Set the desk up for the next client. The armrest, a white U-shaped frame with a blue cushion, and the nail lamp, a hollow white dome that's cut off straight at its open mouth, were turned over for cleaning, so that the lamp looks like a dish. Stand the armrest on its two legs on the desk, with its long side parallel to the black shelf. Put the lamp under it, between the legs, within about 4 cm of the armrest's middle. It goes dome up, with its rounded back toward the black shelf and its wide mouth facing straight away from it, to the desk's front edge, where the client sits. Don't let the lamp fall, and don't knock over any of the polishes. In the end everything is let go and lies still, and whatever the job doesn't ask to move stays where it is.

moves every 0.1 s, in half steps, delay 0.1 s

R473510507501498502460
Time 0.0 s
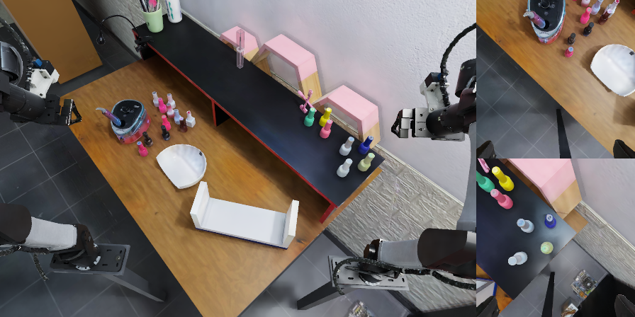C557 R607637361502586550600500497093 L388639368505589545600498493093

R445522514502494504460
R423530518502492506472
R444514512506498504492
R450508514509502505495
R445512518510502504500
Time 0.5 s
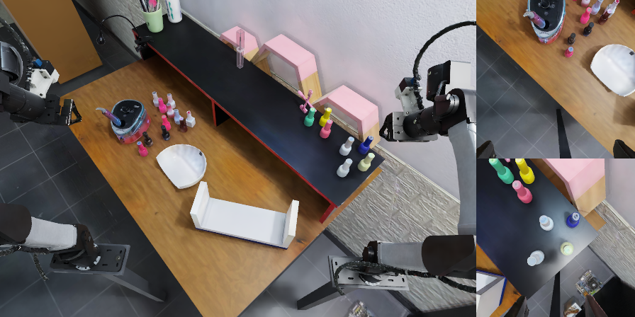C557 R596643363496588548600503504047 L388639368505589545600498493093

R428522519509498507500
R448516515509500505500
R452512520509502505500
R446514522511502506500
R429522522509498507500
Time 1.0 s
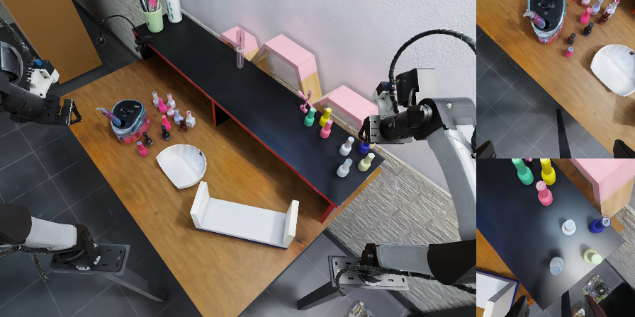C557 R584649366491587549600506508046 L388639368505589545600498493093

R448516517509502505500
R451514522511502506500
R446520526509502507500
R431530526507498508500
R447520524507500506500
